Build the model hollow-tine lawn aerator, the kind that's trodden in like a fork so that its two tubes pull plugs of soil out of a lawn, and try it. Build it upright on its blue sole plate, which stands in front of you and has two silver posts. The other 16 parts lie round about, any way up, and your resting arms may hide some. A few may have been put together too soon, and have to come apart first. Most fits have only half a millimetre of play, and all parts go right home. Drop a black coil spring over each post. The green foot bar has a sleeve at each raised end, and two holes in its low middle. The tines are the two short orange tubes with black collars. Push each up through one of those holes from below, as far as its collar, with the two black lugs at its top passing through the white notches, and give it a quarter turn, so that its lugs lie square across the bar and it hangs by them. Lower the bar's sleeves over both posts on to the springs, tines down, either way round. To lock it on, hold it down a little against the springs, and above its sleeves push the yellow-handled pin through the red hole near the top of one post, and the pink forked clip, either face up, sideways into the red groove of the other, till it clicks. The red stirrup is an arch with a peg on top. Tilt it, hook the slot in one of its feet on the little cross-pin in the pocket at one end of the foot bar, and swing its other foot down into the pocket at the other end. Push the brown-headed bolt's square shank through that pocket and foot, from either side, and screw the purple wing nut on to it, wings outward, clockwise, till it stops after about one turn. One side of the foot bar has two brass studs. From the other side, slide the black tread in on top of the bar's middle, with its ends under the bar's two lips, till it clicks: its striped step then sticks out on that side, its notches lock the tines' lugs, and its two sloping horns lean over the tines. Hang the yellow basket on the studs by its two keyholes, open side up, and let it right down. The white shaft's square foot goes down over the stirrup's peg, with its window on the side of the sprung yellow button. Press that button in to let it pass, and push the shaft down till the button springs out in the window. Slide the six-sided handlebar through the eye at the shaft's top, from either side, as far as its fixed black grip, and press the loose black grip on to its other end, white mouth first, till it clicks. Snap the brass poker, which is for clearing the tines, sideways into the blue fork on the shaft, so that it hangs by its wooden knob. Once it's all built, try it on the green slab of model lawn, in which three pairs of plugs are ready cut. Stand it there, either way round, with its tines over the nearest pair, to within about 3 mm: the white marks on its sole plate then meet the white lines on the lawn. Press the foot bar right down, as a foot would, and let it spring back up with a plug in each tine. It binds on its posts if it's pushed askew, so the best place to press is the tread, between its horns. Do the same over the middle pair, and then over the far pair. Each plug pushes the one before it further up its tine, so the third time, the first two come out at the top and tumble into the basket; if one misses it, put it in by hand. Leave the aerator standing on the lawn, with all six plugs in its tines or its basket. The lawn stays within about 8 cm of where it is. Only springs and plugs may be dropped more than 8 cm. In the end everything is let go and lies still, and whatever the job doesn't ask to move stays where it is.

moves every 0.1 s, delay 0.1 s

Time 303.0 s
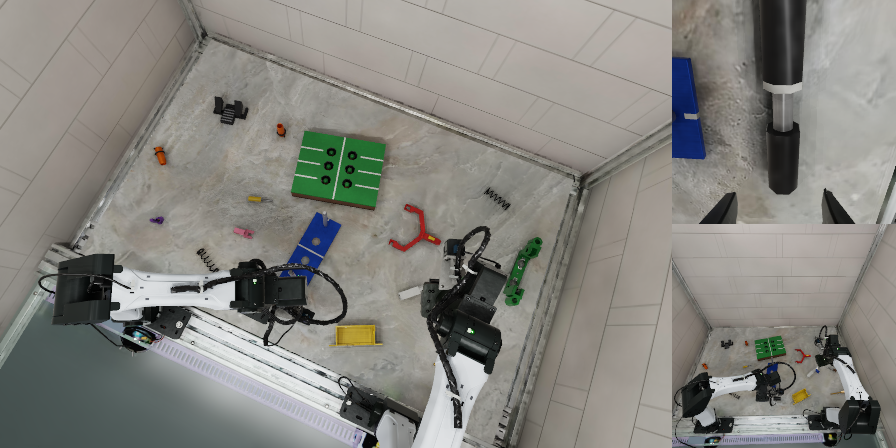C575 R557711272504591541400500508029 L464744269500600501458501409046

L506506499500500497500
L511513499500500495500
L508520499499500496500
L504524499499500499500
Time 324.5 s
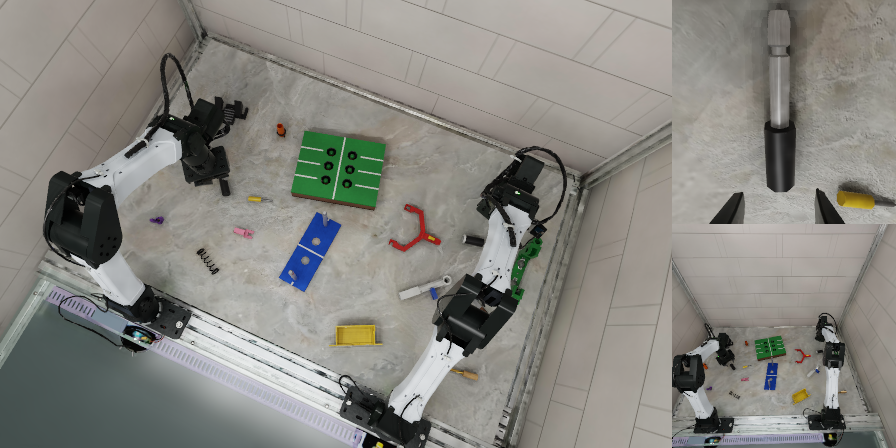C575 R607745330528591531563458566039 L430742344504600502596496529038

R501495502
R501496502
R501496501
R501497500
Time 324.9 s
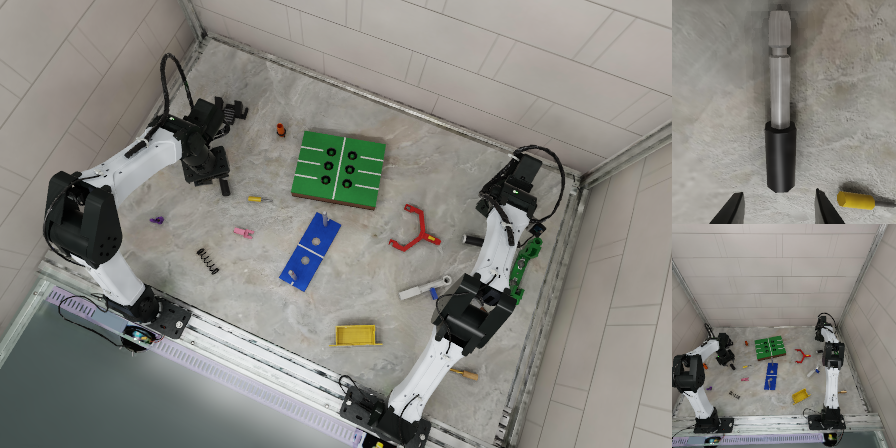C575 R607745330530590530562457565039 L430742344504600502596496529038

R500497500
R500497500
R500497500
R500497500
R500497500
R500497500
R500497500
R500498500
R500498500
R505506503
R509514506501500500500
R511519508
R509530507
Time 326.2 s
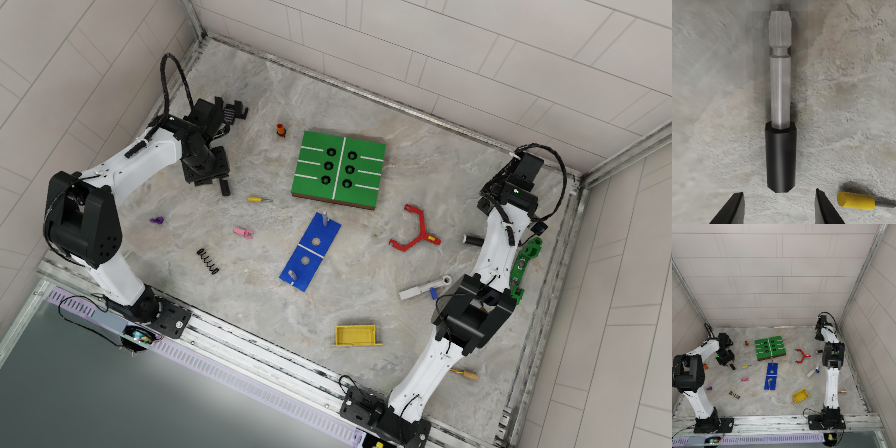C575 R608743333532589534561454564039 L430742344504600502596496529038

R506538503497500502500
R505538501496500502500
R505528500
R505520500
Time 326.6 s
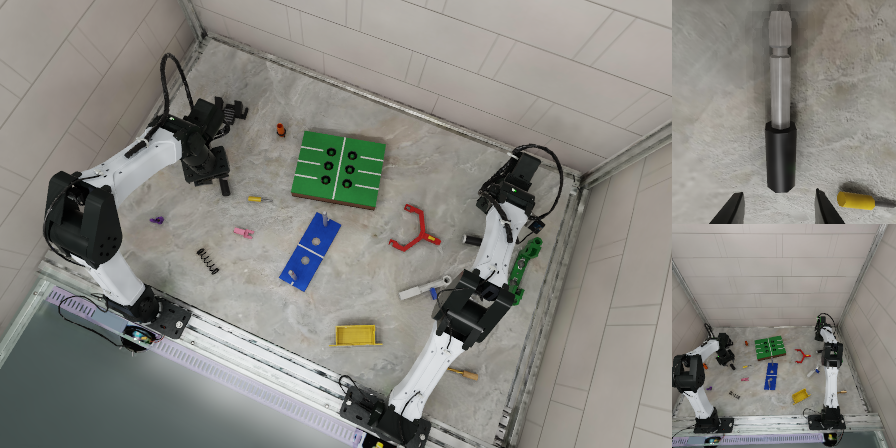C575 R609749334531589532562455565039 L430742344504600502596496529038

R504515499
R504515499
R504517498
R503518497
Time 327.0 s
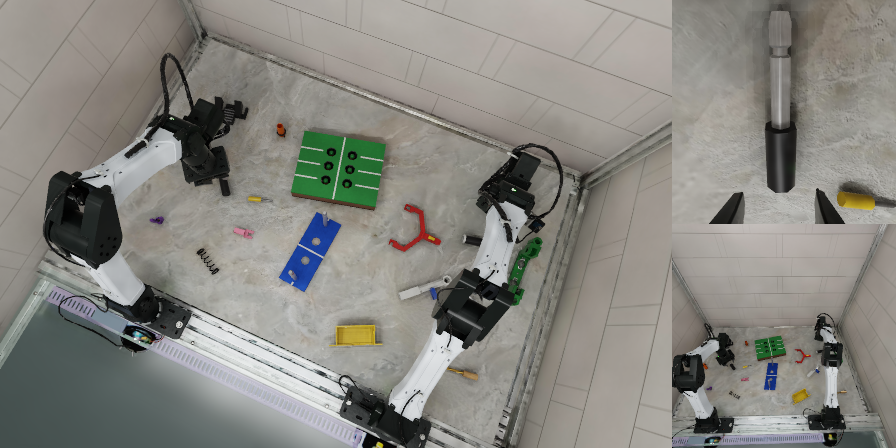C575 R609749335531589533562455564039 L430742344504600502596496529038

R503517496
R502511497
R501506498
R500506498
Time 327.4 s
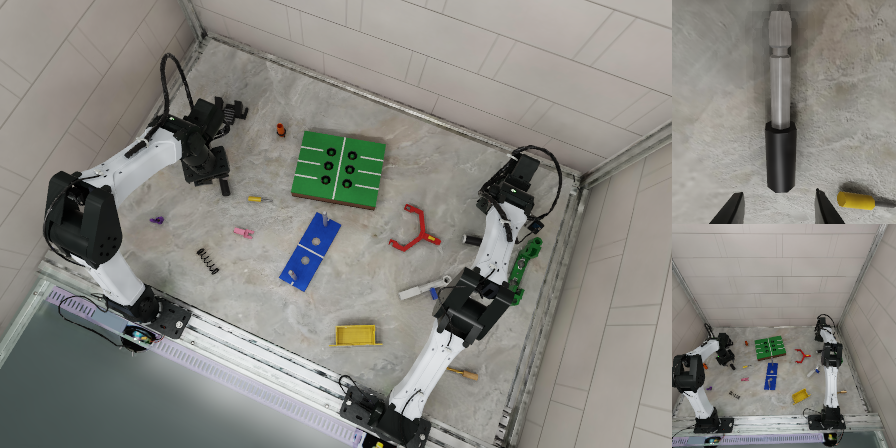C575 R610752335531589532562455564039 L430742344504600502596496529038

R499506497
R499506497
R499506498
R499506497
R499506498
R499506498
R499506498
R499505498
R499505498
R499505498499500501495
R499505498499500501495
R499505498499500501493
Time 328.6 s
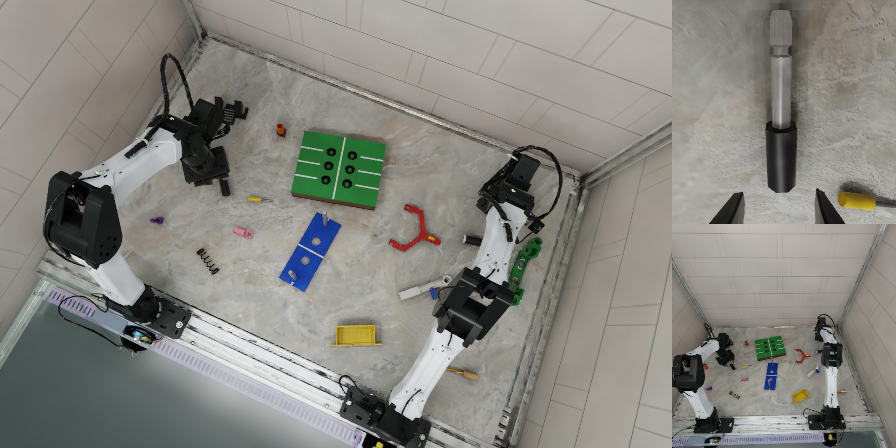C575 R610752335531589532562455565036 L430743344504600502596496529038

R499504498499500501493
R499504498500500501493
R499503498500500501493
R499502499500500501493
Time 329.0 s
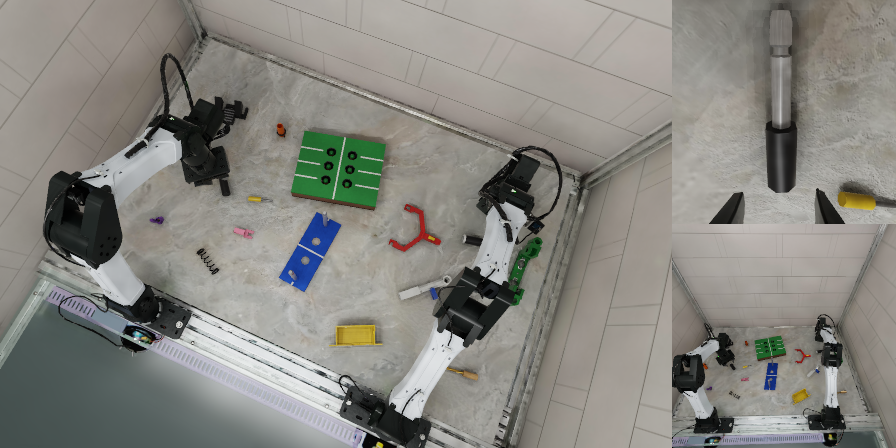C575 R611752334531590532562455565026 L430743344504600502596496529038

R498502498499500501493
R498501498499500500493
R498501499499500500493
R498501499499500500495
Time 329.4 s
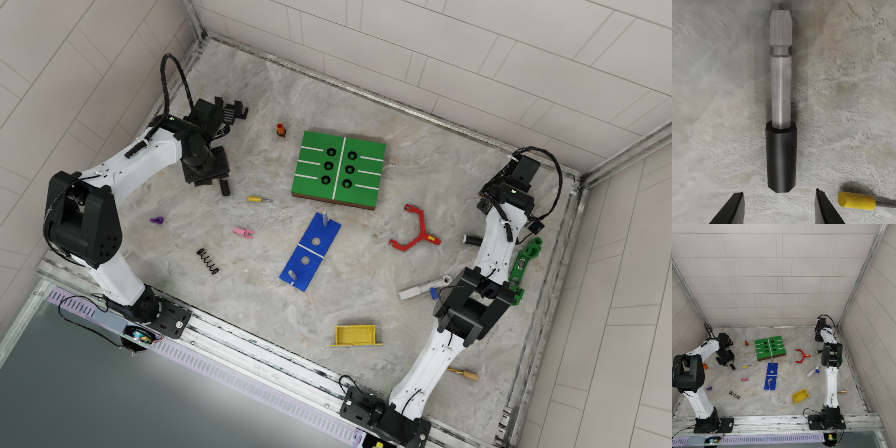C575 R611753334531589532562455565019 L430743344504600502596496529038

R498501498499500501495
R498501498499500501506
R498501498
R498501498
R498501498
R498500499
hold
R496492494 L516498504504507491500
R494484489 L532496508508513483500
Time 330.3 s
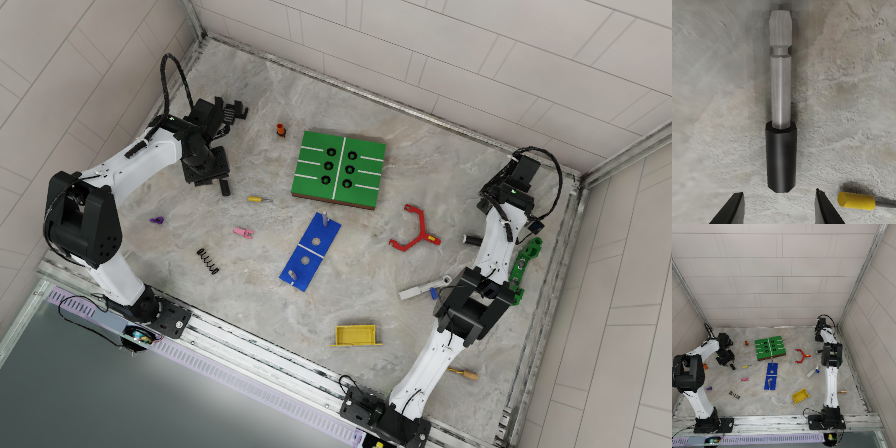C575 R611753335531589532562455564019 L430743344504600503596496529038

R489472492502495499500 L540493507511517478500
R485461498504490498500 L543488505512519476500
R482459513508484496500 L545482504515522475500
R480457528512479494500 L547478505517524474500
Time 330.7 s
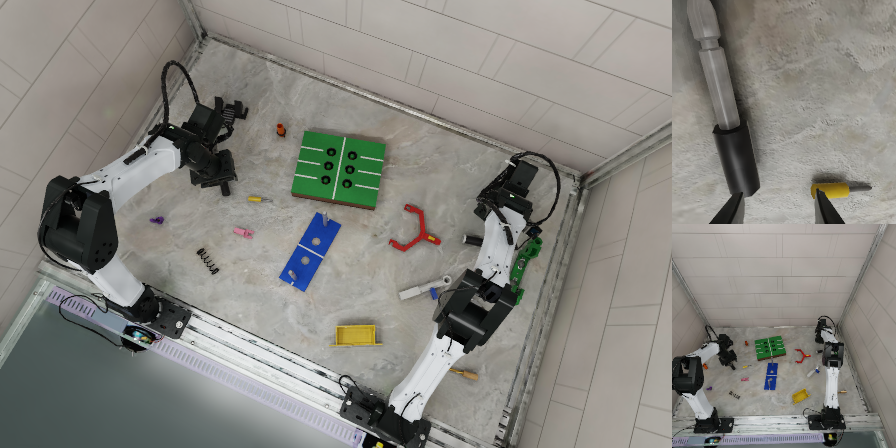C575 R608753330528591531560458568019 L437743344520598507596479516038

R474452544519471491500 L550473502520527472500
R467446557524464488500 L553469499522529470500
R449440567530454484500 L553463494525532468500
R435433573534447481500 L554457491528534466500
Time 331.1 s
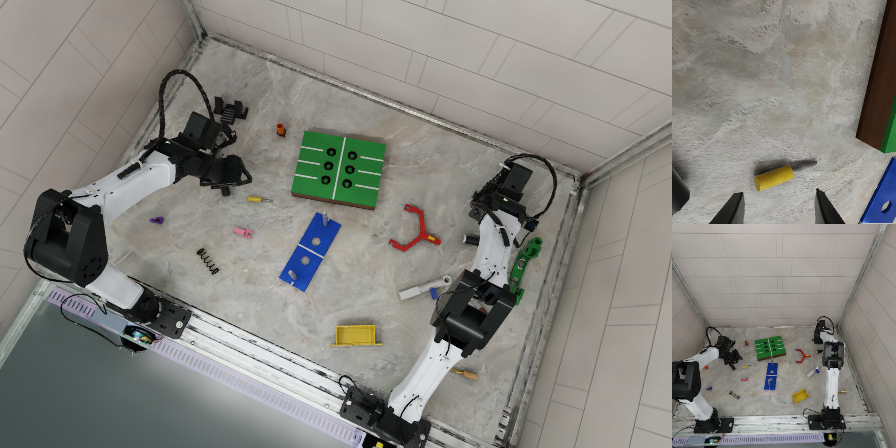C575 R601753335522588542542453578019 L448739342544589514590457490038

R427429567536446479500 L555448485533539463500
R424425561538447478500 L556441480538543461500
R427420551539450477500 L552441470539545460500
R432415544541453476500 L547443462539545461500
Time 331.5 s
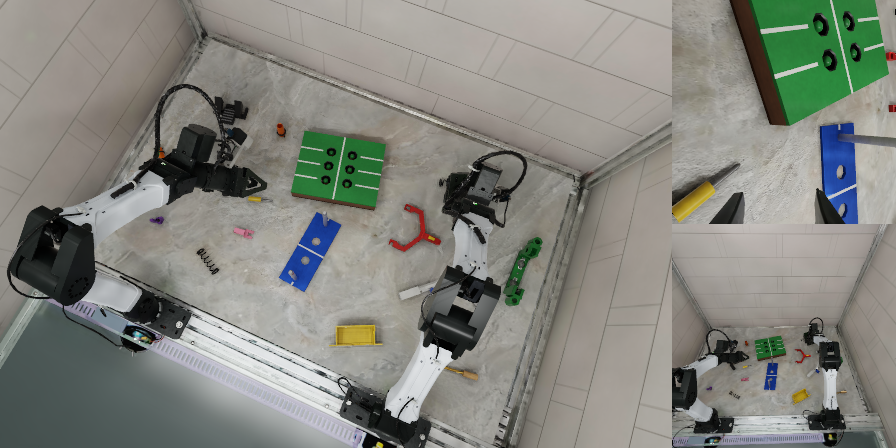C575 R579752346503578563498437578019 L461730336573567513564440452038

R436408538544456475500 L538453461534540466500
R438403534546458475500 L530460464530535470500
R439400528547460475500 L521469473523526477500
R439398523548462475500 L514477479516519483500
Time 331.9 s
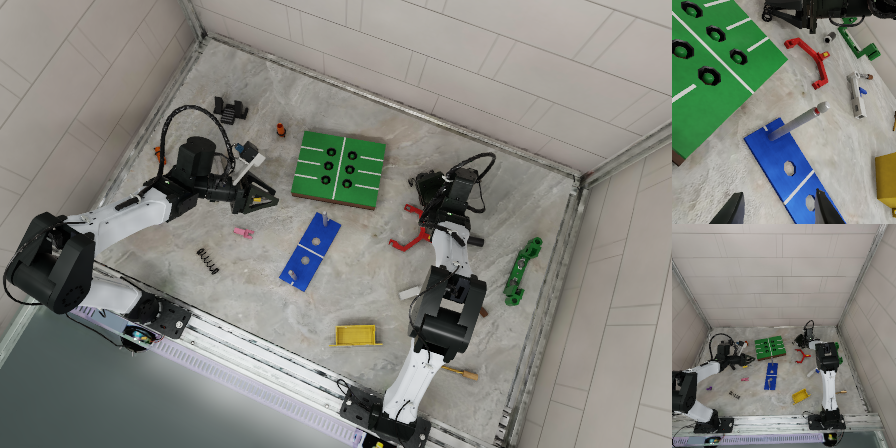C575 R558750348482565574462426555019 L470722325591542499525443422038

R441399516548464476500 L509483487511513488500
R443401511548467478500 L507486492508509491500
R446401507549468478500 L505489494507507493500
R447402503550469478500 L505490495505506495500
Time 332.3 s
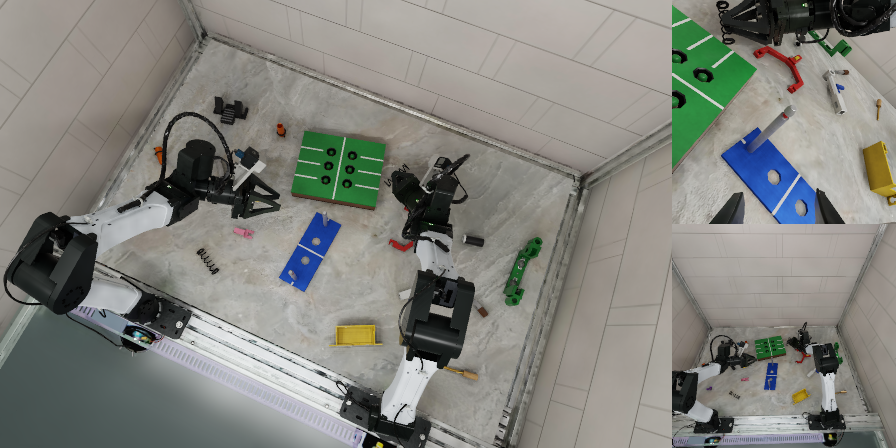C575 R541743347465550579438424521019 L472720322594535493514447416038

R444400496553468478500 L504491495505506495500
R431399487555463477500 L504492496504505495500
R422403477555461478500 L504492497504504496500
R429406471556464478500 L503495498503503497500
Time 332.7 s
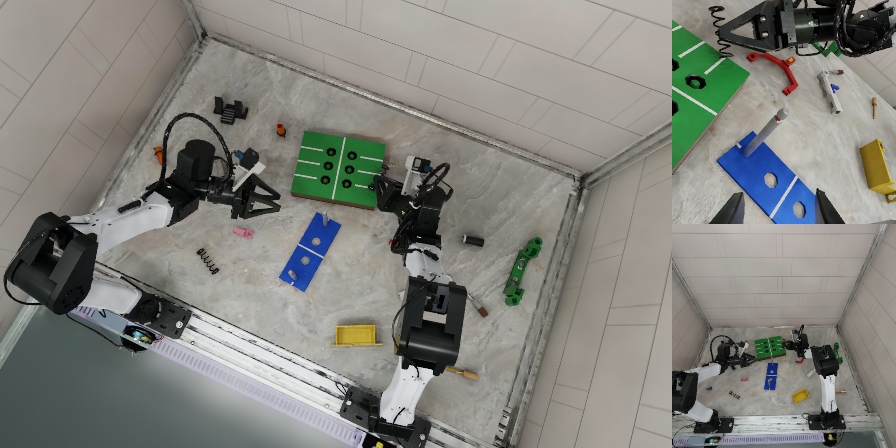C575 R527736342449535579426435481019 L472718321594532491509449414038

R443411469555470480500 L502498499
R451415468553473482500
R457419469551476485500
R460423469549478486500 L500501501
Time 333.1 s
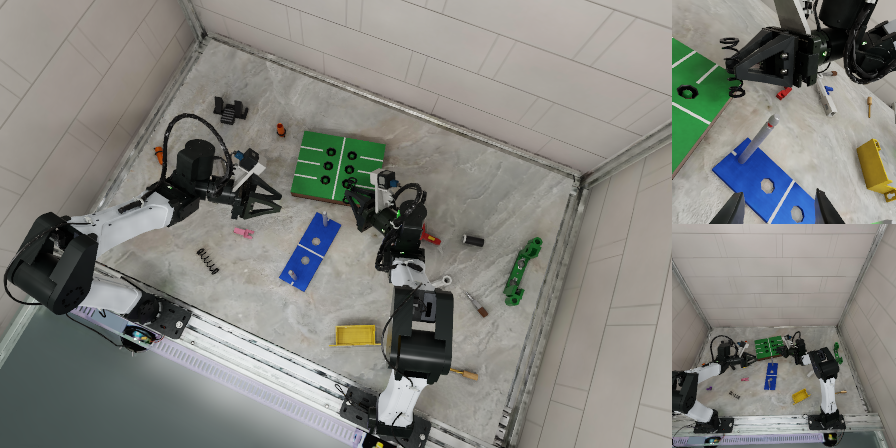C575 R510729331431521569430456444019 L473717320595530490506451413038

R464426470547480488500 L500502501
R467429469546481489500 L500502501
R474439476539486492500 L500502501
R480450482532489495500 L500502501
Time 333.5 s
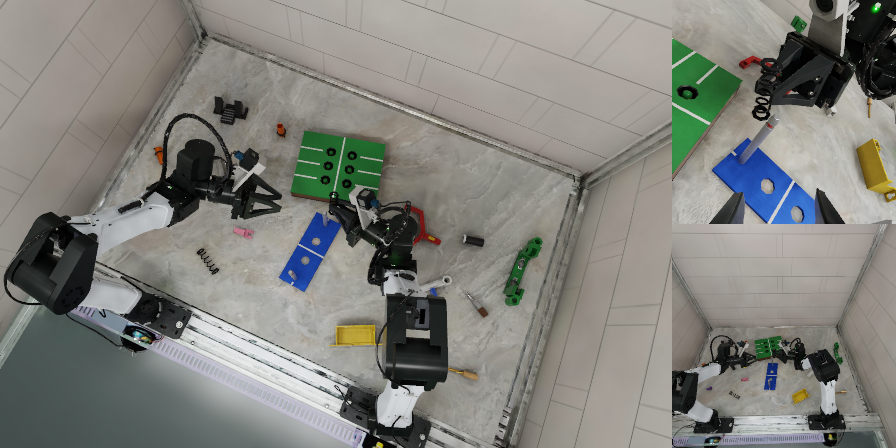C575 R501724321421513560438478424019 L473717320595530490506451413038

R486460490525493497500
R488467494520494498500
R489468497518494499500
R490468499517495499500
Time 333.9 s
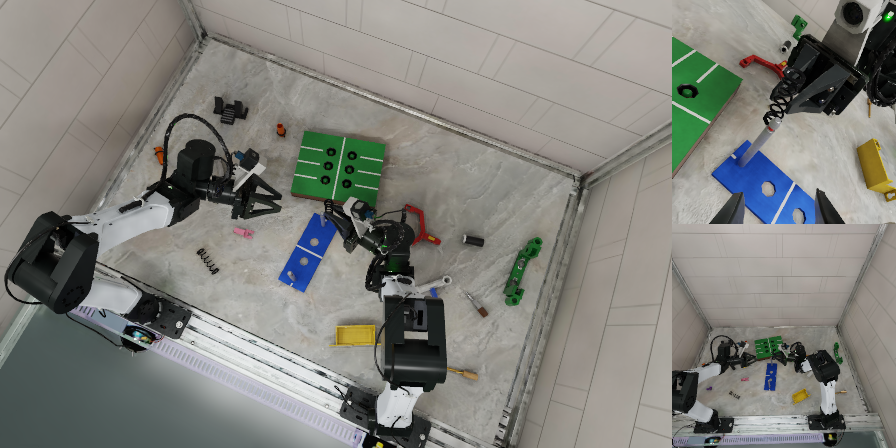C575 R499724318419509559441487420019 L473717320595530490506451413038

R491467500516495500500
R491466500516496500500
R492465500515496500500
R492465500515496500500
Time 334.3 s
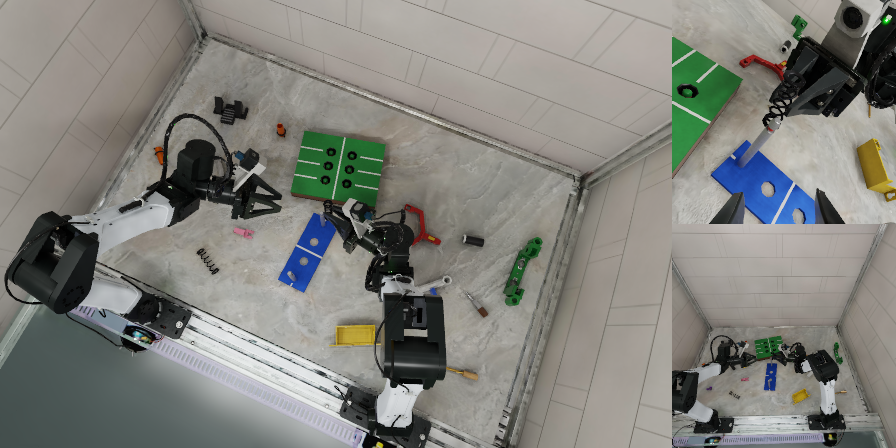C575 R499724318419508558442489420019 L473717320595530490506451413038

R493467500514496500500
R495470501512497500500
R498474502510499500500
R500479503507500500500
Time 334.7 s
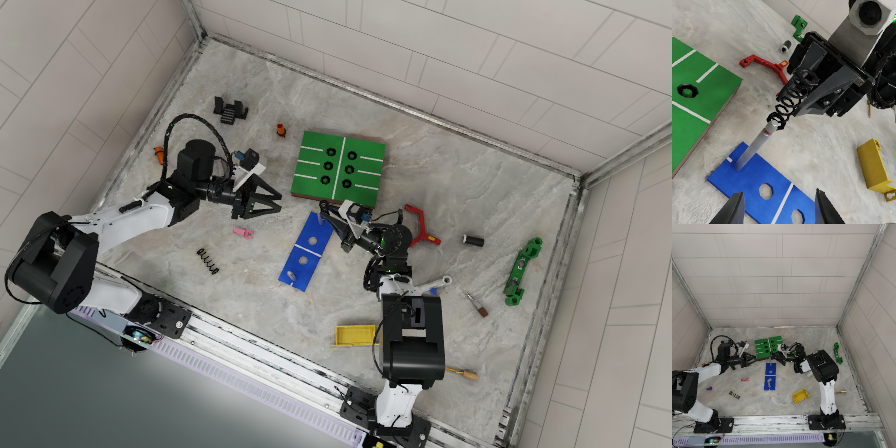C575 R497720317417505555445494417019 L473717320595530490506451413038

R502483504506501500500
R502491503503501500500
R502503501
R502510500496501500500
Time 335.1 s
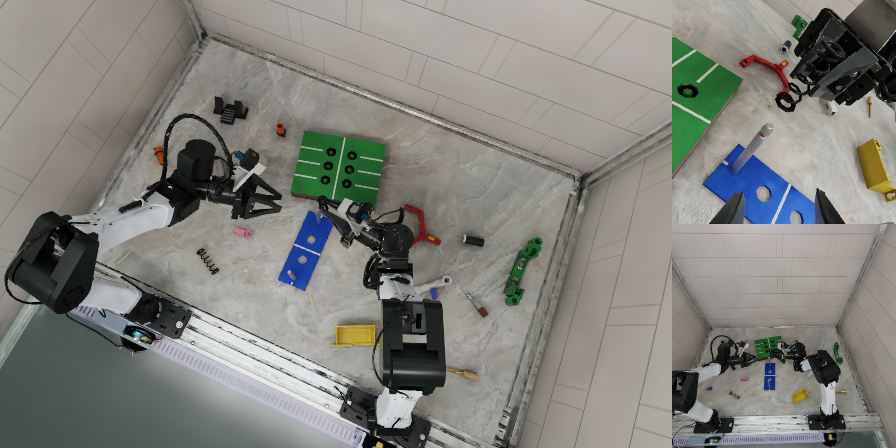C575 R496713318416499555445503416019 L473717320595530490506451413038

R502511500495501500500
R502511500495501500500
R501510500495501500500
R500509499496501500500
R500508499
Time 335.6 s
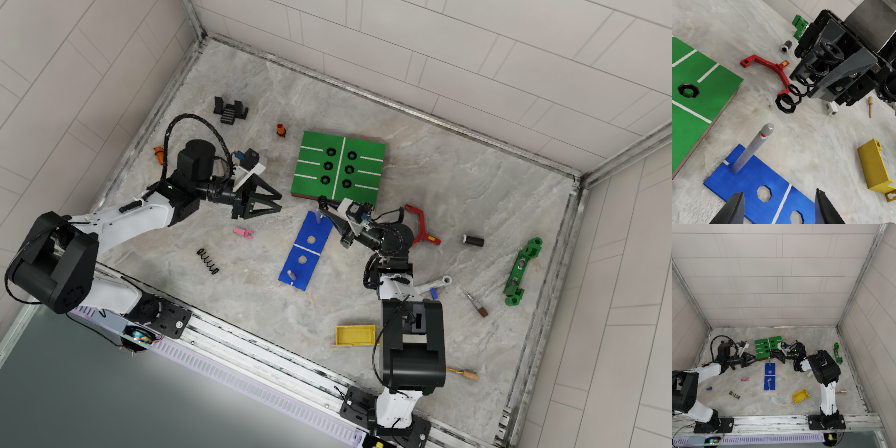C575 R496714318416500555445501416019 L473718320595530490506451413038

R501506499
R501504500
R500503500
R500502501
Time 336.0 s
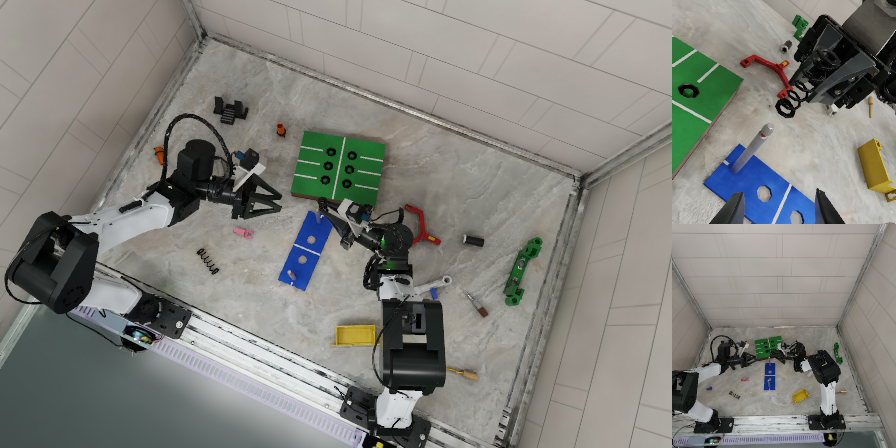C575 R496715317416501555445499416019 L473718320595530490506451413038

hold
hold
R499500502
R497500503501500501500
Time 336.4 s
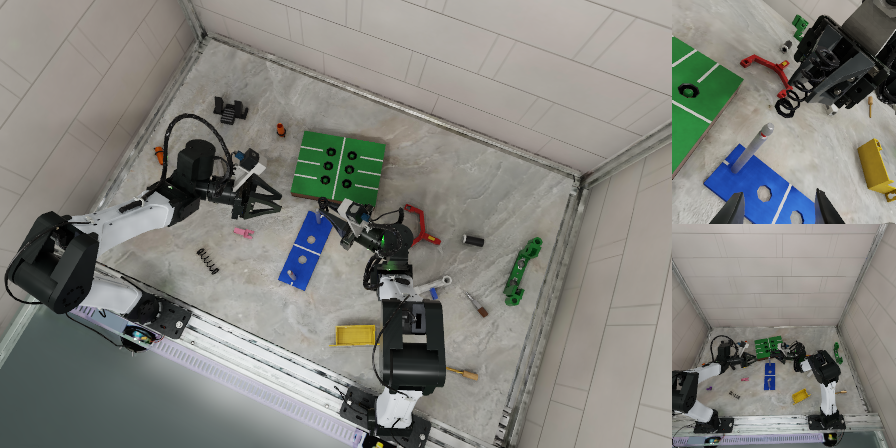C575 R496715317417501555445499417019 L473718320595530490506451413038

R495499504
R494499504
R492495504
R491493505503500502500
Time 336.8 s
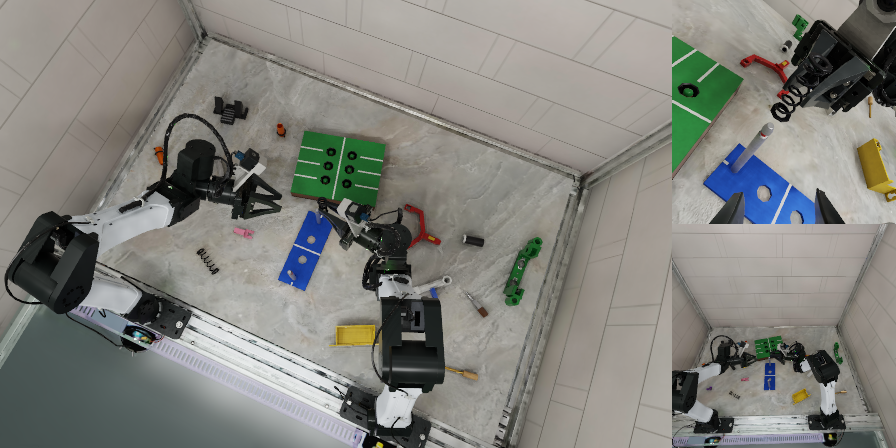C575 R496717318417502556444498417019 L473718320595530490506451413038

R491493505503500502500
R491493506504499502500
R494492505504499501500
R496491505504499501500
